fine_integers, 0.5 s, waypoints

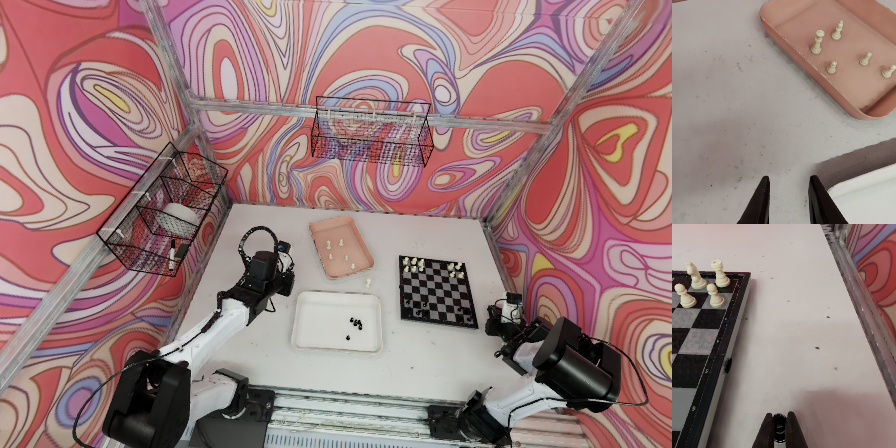R 314 -451 38, 88 0 -47, 0 -100 -1, 8. L 336 218 134, 73 -19 -66, -25 -97 0, 23. Camera -93 53 882, 65 3 -76, 7 -100 3
31430,-45149,3776,-26809,163,-16186,812,33588,21804,13361,27466,-3452,12432,2254

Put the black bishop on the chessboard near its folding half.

31435,-45191,2818,-26806,217,-16133,426,33591,21802,13363,27458,-3452,12446,2272
